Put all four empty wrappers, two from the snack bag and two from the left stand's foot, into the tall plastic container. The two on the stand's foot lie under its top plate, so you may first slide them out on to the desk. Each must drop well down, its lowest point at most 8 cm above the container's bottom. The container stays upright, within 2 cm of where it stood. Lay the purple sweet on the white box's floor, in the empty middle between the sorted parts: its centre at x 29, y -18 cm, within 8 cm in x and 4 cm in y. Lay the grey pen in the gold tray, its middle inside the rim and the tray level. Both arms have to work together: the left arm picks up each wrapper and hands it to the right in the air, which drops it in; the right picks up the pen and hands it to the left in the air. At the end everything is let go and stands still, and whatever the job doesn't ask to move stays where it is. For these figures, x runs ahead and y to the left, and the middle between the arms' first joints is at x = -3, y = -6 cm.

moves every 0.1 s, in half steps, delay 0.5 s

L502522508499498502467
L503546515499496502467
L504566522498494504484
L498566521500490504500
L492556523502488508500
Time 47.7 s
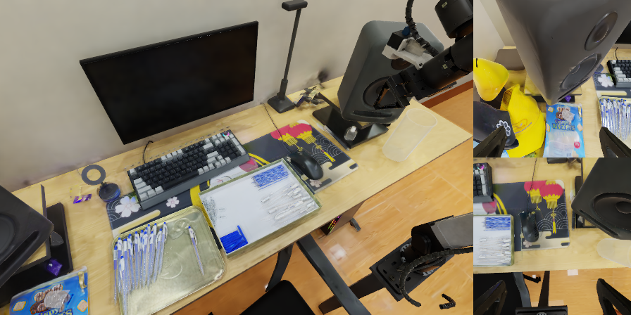C551 R590585367478589541589501546093 L394585254458556571586500551086

L490550524504486509500
L490550524506486510500
L487550525506486510500
L487550525506486510500
L489548526506486510500
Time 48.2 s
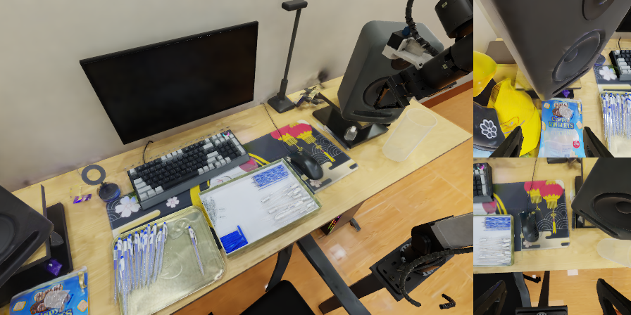C551 R590585367478589541589501546093 L397599258459560569587502550061

L488552527506486510500
L489554526506486510500
L489554526506486510500
L488550527507486508500
L488548527507486508500
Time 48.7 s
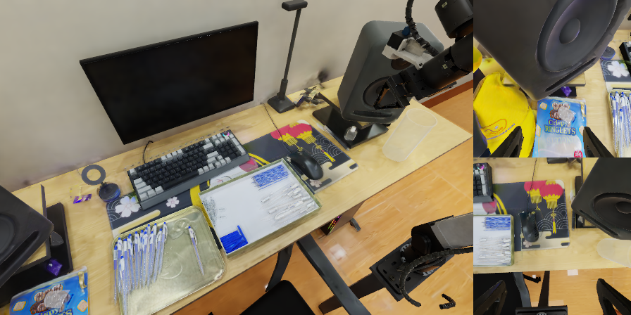C551 R590585367478589541589501546093 L398612263455560567585505553061

L489548528509486509500
L492550528509486509500
L492550528509486509500
L489544526509486509500
L489534526510488510500
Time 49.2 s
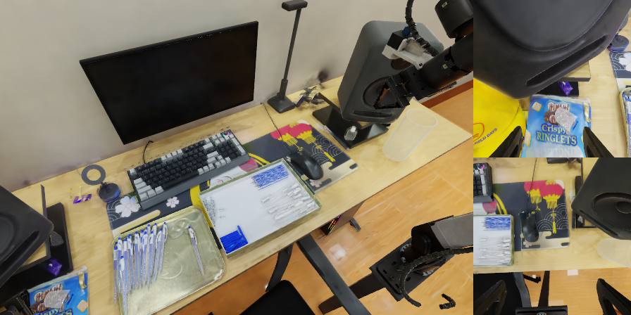C551 R590585367478589541589501546093 L399629268451560563582509556061

L489524521511488508500
L491516518511490508500
L491512513511490506500
L493512510508492506500
L494512506506492506500
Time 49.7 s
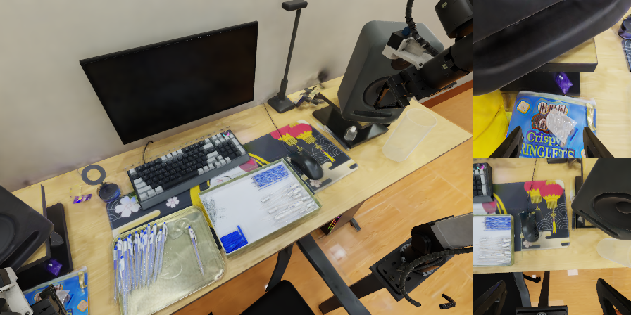C551 R590585367478589541589501546093 L400642273447560560580513559061

L495514504504494505500
L495514502504494502500
L496516500504494502500
L496514498502494501500
L497510496
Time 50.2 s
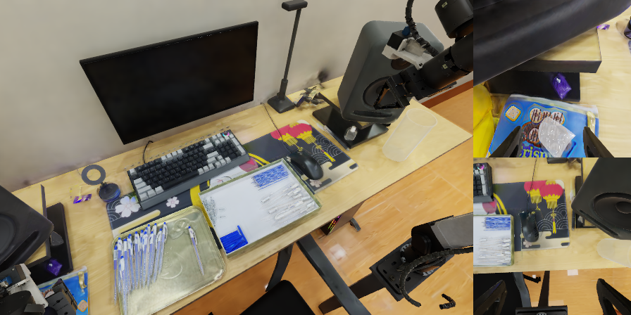C551 R590585367478589541589501546093 L399646275444557560578513561061

L497506496
L498504495
L498506495
L497506494
L498506492
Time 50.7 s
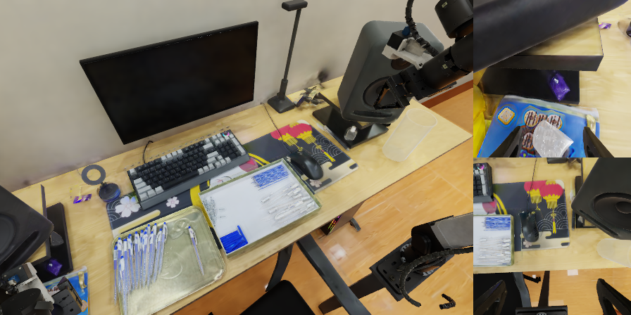C551 R590585367478589541589501546093 L399648277443556560577513562061

L498506492
L498504495
L499502497
hold
hold
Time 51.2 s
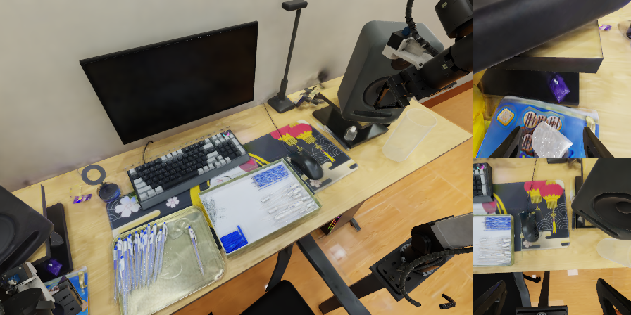C551 R590585367478589541589501546093 L399648277442555560577513563061

hold
L503512499497498501500
L504522497494498499500
L506530494492496498500
L503526495492494498500
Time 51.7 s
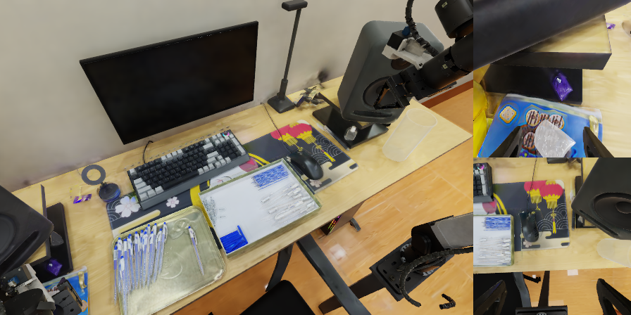C551 R590585367478589541589501546093 L398648276441555559576513564061

L503524495492494498500
L500522496492494498500
L497518496494496499500
L499516497494498499500
L498512499494498499500
L501512498494500499500
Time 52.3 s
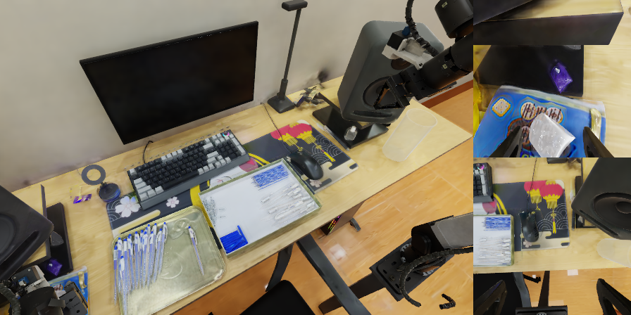C551 R590585367478589541589501546093 L400654275441560554575516564061

L501512498494500499500
L501510498495500497500
L501510498495500497500
L502510496493500496500
L502510496493500496500
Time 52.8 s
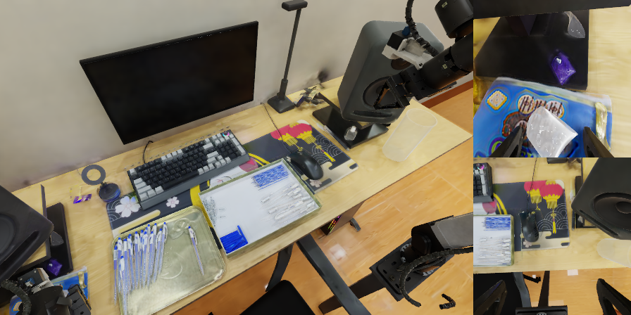C551 R590585367478589541589501546093 L400657274440560552574517565061

L502510496493500496500
L500510496495502497494
L499508493495502497494
L500508491496502498492
L498508490496502500495
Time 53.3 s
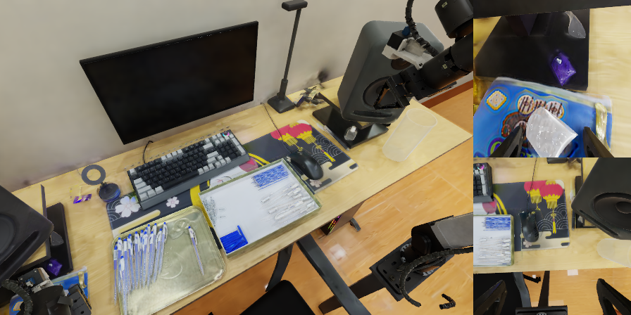C551 R590585367478589541589501546093 L400657275440561552574517565061

L497506489496502500494
L495506488
L495506488496502500495
L496506486
L498506487
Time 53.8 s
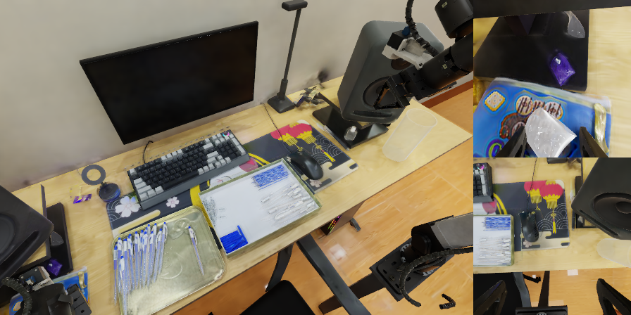C551 R590585367478589541589501546093 L400657275440561552574517565052

L498506487
L497500494500502500500
L494494499504500502500
L493488505507500504500
L493484512510500503500
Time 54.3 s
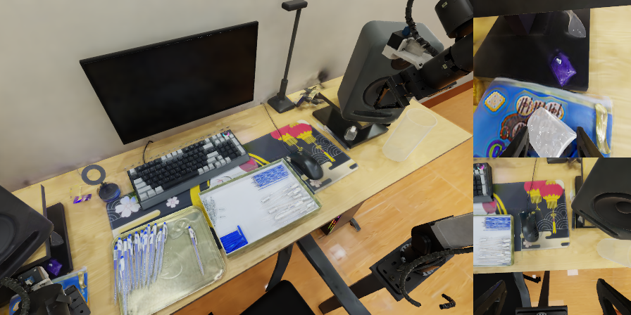C551 R590585367478589541589501546093 L399657275441562552574517565048

L492474516513500505500
L492466519518500505500
L490452522521500507500
L491438525526500507500
L492440523524500506500
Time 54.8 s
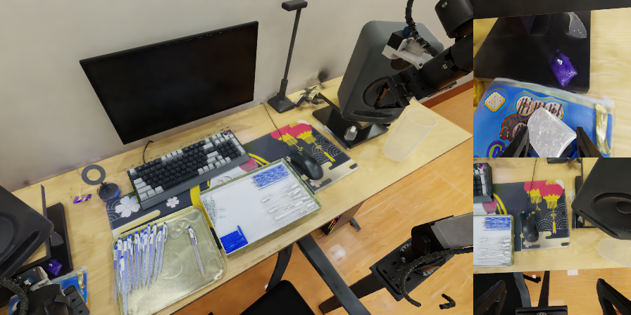C551 R590585367478589541589501546093 L399657275441561552574517565048

L491450520521500507500
L493464517515500506500
L492470514513500505500
L492470514513500505500
L494470515513500505500
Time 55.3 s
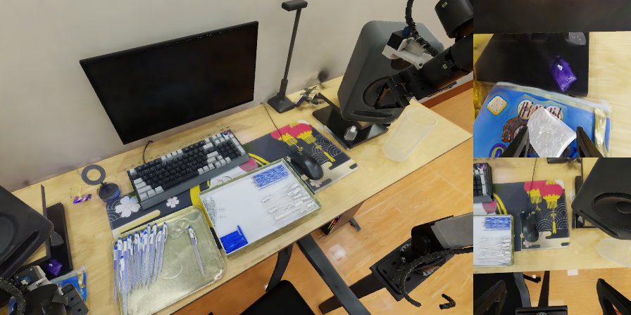C551 R590585367478589541589501546093 L398653276440558555574515565048

L495472513513502505500
L496476512512502504500
L498486508508500502500
hold
hold
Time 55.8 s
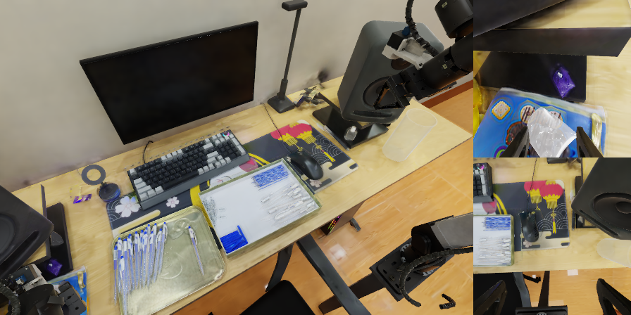C551 R590585367478589541589501546093 L398652277439557556574514566048

L502504496
L502506496
L502504496
hold
hold
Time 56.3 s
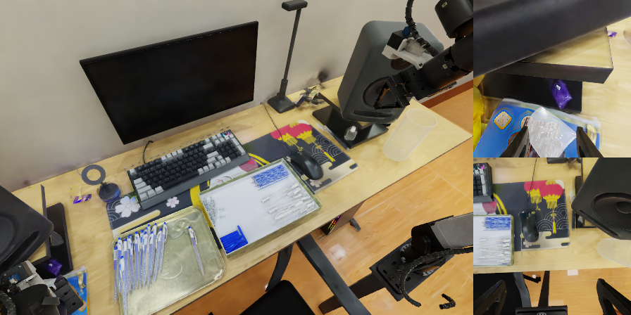C551 R590585367478589541589501546093 L397648279439552559574511566048

R480510491494498506460 L523496508498508499500
R458520482489494512460 L544490519500514500500
R438530476484492517460 L561484526501520498500
R429530471482492522472 L566482529501520498500
R426528472482494525481 L563482527502518496500
R426528474481494526495 L562482528502518496500
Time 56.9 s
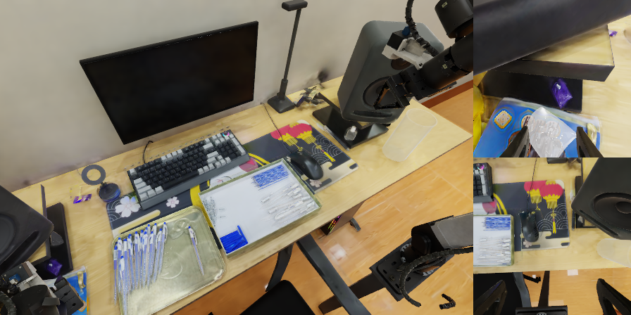C551 R590585367478589540589501546075 L398648278439552559574512566048

R424526473481494526500 L561478530502518496500
R424524473481494526500 L561472535504518497500
R422524472480494528500 L564470537504518497500
R422526472478494529500 L564470537504518497500
R422524472477492531500 L563472536504518497500
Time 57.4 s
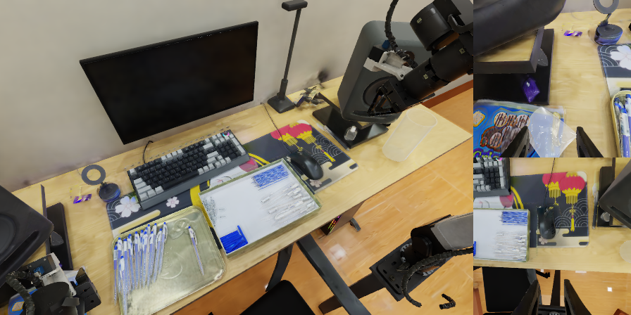C551 R578592361468590529585514551027 L411646283449552569584511554048

R420522471477492531500 L561472535504518497500
R418522470474490532500 L563470536505518496500
R418522470474490532500 L566470537505518496500
R419520468473490533500 L568472538505520496500
R419520466472488535500 L569474537503520495500
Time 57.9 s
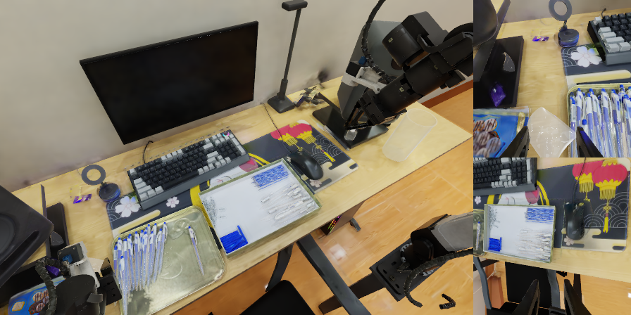C551 R564599355454587515579533552027 L426642290462551577591509540048

R419516466471488537500 L570480535502522496500
R418514467470486539500 L572484536499522497500
R417512465469486540500 L572486536499522497500
R417510465467484541500 L572484536499522497500
R416508462467484541500 L572482536501524498500
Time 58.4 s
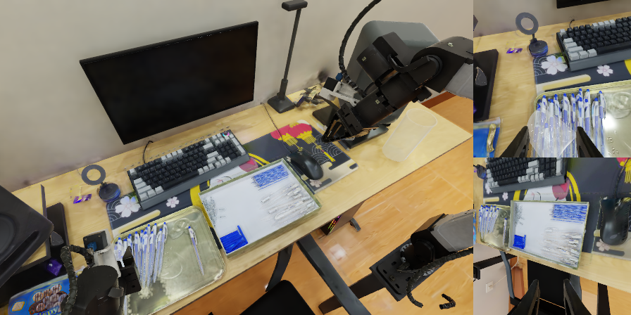C551 R552605350441581501570550550027 L438637296472549583596506529048

R418504463466482543500 L573482537501524498500
R419504461468482544500 L573482537500524500500
R420502462467482546500 L575482538500526500500
R420500462467482546500 L576482536500526500500
R420496462467482546500 L576484536500526500500
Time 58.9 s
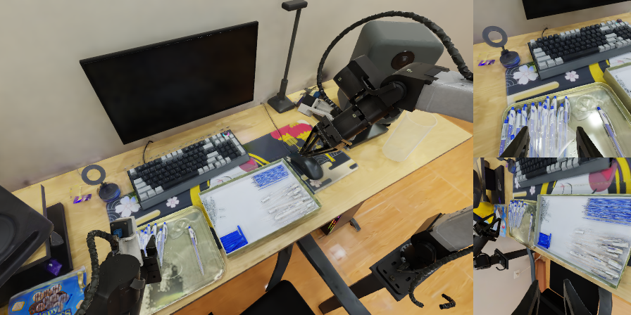C551 R537612344427565480553573542027 L453633302486547587599503514048

R418494463466482547500 L580484536500526500500
R416492462466480550500 L582480537500528500500
R437484473475484543500 L582480537500528500500
R458472485484486534500 L580482536500528500500
R478458495495490527500 L580486533500528500500
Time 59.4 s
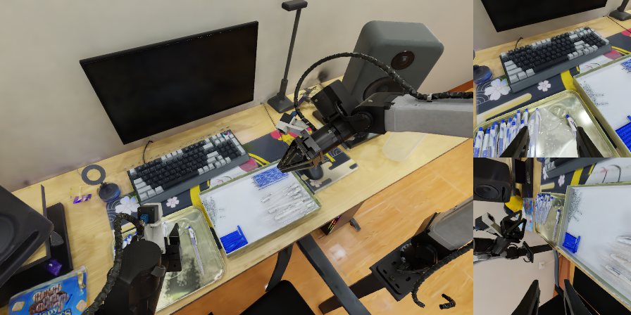C551 R524617337418545464535589530027 L465629308498546589600502501048

R487462495501492519500 L579488531500528500500
R495478493501494512500 L579486531500526500500
R498486492499494506500 L581484532500526500500
R498490490499494506500 L578484532502526501500
R499494488498494504500 L571486529500526500500
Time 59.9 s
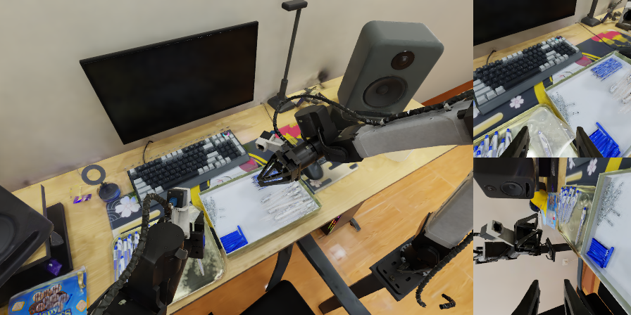C551 R513620333414522454516597516027 L479625315513544589599501485048

R500496491498494504500 L557494521499522502500
R501500494 L550496517499518502500
L546498516499516502500
L542498515499514502500
L538498514500514500500
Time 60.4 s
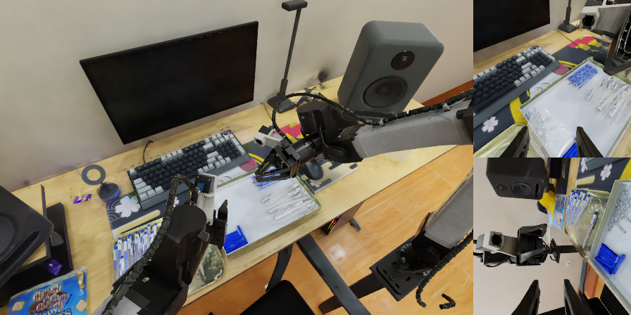C551 R513617333414518453512598517027 L493621321525542587596501472048

L532498512500512500500
L532498512500512500500
L532498512499510502500
L532498512499510502500
L528498511499510502500
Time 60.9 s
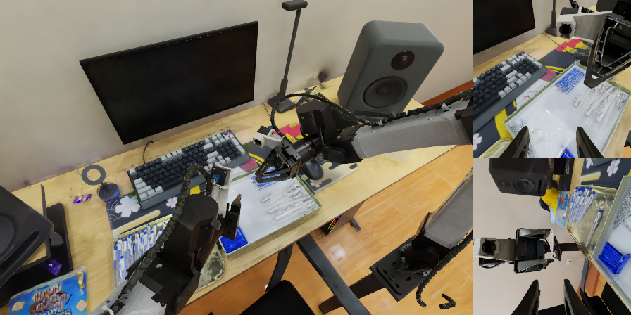C551 R513616332415517451510598516027 L499619323532541585594500465048

L520502509499508502500
L515504506499506502500
L513506505
L512504507
L512504507
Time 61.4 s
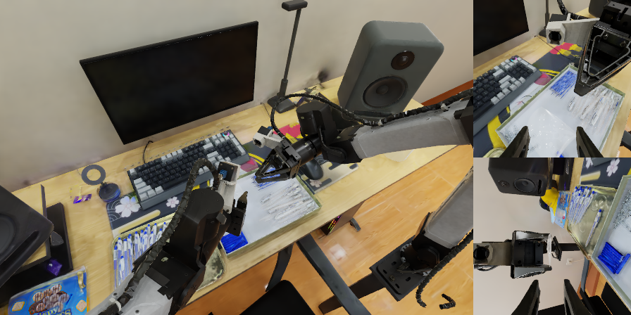C551 R513617332415517451511598516027 L503618324535541584592500461048

L512504504
L508502502
L504500500
hold
hold
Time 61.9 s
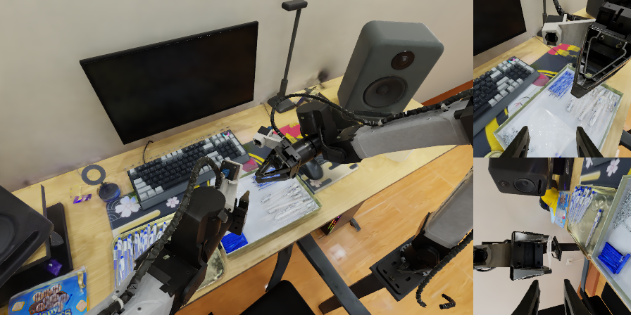C551 R513617332415517451511598516027 L504618325536541584592501460048

hold
R486502492
R472504485
R473502488
R470500488
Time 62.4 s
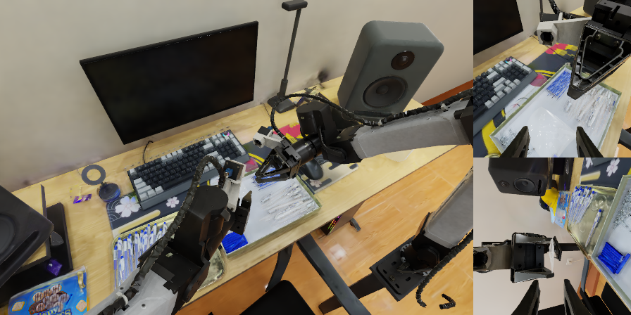C551 R513617332415517451511598516027 L505619325537541583591501458048

R469494495504504502500
R469492495505504503500
R469492495505504503500
R470488500504506505500
R470486502506506506500
R474484502505504507500
R474484502505504507500
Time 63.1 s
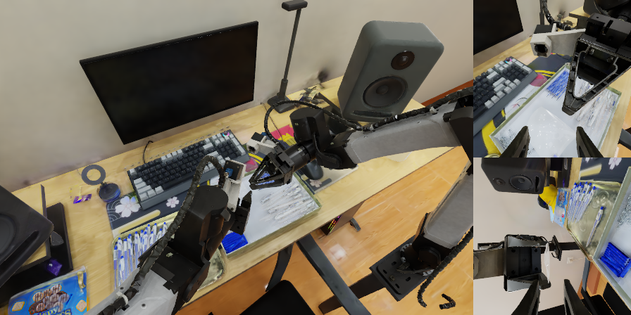C551 R508619327416518449513598514027 L505619325537542583591501458048

R474482502505504507500
R476482503504504505500
R479482505506502506500
R483480507506502506500
R486482506504502505500
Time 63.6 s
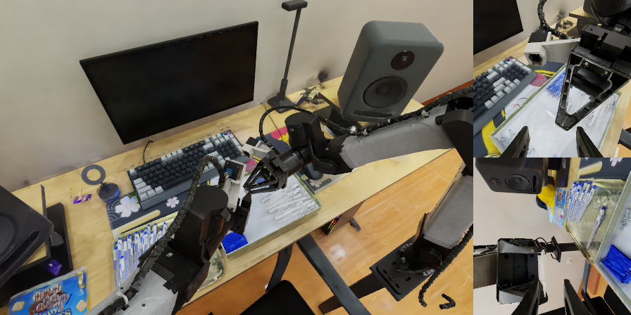C551 R505621326415519450513598514027 L505619325537542583591501458048

R487482507504502505500
R488482505504502505480
R488484505504502505480
R494490503503502504490
R496496503
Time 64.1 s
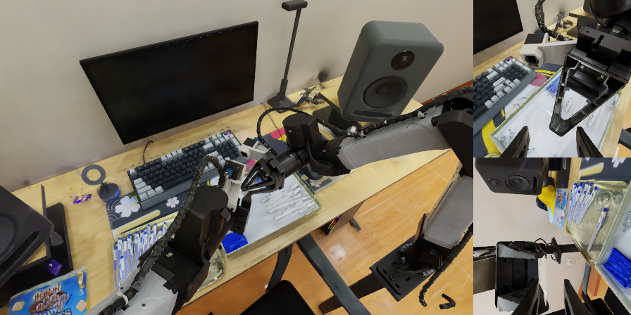C551 R504621325415519450513598515027 L505619325537542583591501458048

R496496503
R496496503
R497496501
R497496501
R498496499
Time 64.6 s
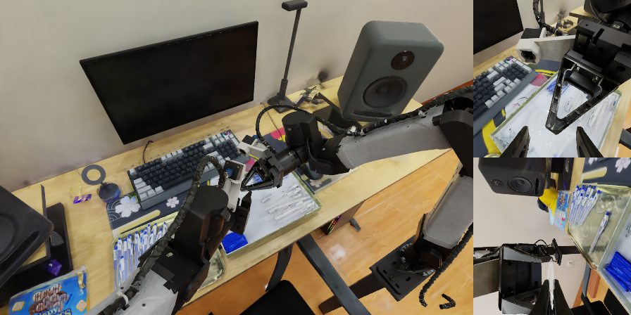C551 R503619326415518451512598516005 L505619325537542583591501459048

hold
hold
L504500497
L504500497
L504500497
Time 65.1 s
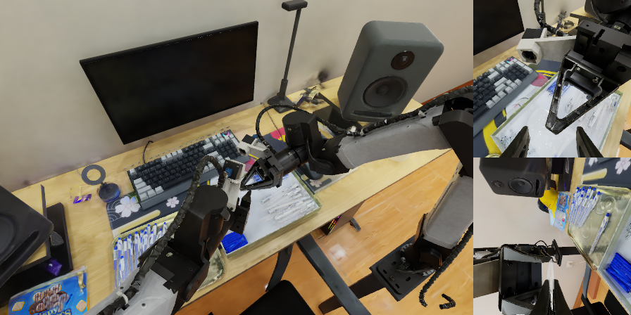C551 R503619326414518452512598516005 L504619325537541583591501459048

L504500497
hold
L504500497
L504500497
hold
L504500497
hold
L503500499498502499514
L504500497498502499514
L501502498500502500509
R504504502 L496502500
R505504503 L496502500
R505504503 L496502500
